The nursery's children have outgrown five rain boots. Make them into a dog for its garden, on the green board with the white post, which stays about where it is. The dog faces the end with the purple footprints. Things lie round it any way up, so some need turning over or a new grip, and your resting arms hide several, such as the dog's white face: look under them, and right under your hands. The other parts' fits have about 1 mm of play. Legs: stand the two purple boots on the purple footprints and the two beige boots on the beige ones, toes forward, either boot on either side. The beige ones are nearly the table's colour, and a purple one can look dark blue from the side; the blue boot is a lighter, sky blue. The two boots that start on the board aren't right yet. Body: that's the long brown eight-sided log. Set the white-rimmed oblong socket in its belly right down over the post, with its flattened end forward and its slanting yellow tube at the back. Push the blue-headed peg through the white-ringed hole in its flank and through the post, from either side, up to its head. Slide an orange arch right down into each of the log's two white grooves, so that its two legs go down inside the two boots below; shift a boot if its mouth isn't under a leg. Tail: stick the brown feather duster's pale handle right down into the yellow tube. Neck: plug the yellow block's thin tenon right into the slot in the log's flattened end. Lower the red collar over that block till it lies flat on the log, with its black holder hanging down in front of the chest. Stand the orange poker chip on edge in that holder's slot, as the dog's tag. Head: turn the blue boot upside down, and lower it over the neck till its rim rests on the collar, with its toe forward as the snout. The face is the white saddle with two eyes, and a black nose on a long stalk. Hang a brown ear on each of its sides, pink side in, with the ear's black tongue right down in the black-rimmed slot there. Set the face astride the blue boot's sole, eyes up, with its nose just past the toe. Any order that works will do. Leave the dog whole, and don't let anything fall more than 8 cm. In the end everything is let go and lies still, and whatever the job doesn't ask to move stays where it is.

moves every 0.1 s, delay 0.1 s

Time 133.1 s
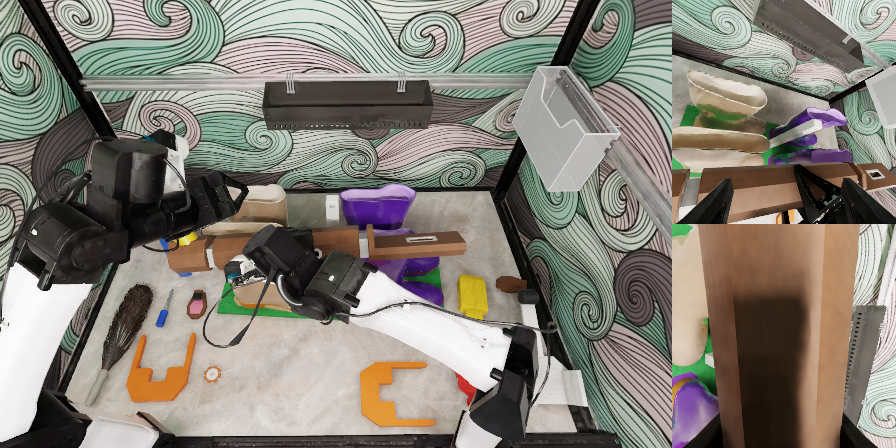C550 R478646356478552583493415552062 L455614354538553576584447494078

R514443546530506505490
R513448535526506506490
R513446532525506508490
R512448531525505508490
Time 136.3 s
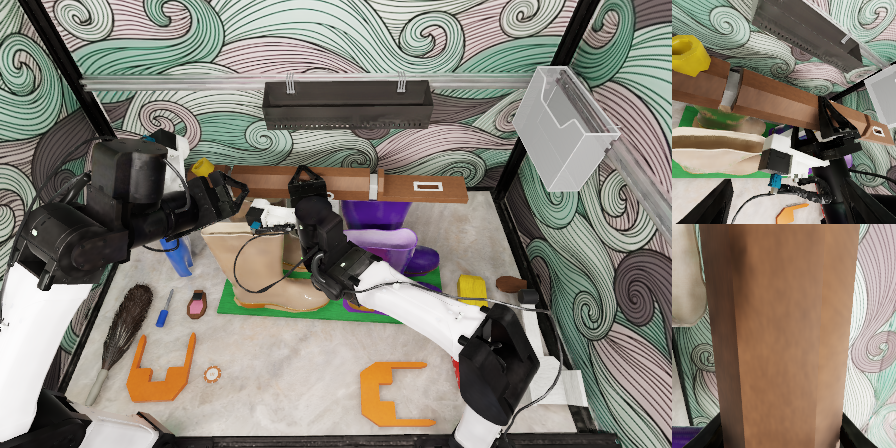C550 R483633385481502598499400502062 L456614354539553576584446494078

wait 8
R501500500
R502501500
R503503500500501500490
R504504500
R503505500
R502505500
R502504500
R502504500
R502505500
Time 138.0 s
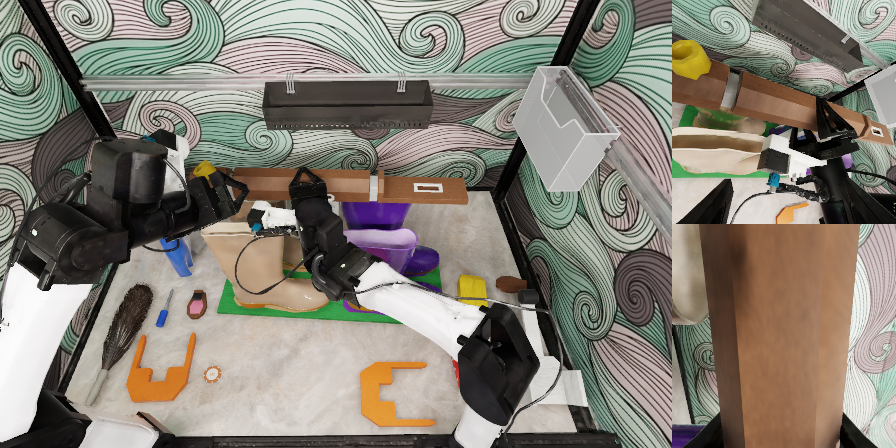C550 R483635385481503598499400503062 L456614354539553576584446494078

R502506500
R502506500
R502508500
R501510500
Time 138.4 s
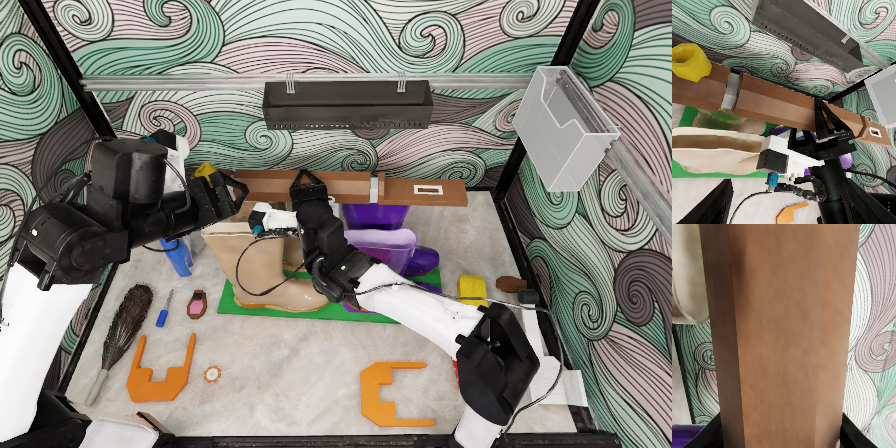C550 R484636385481502598499400502062 L456614354539553576584446494078

R501511499
R500513499
R500516500
R499519500
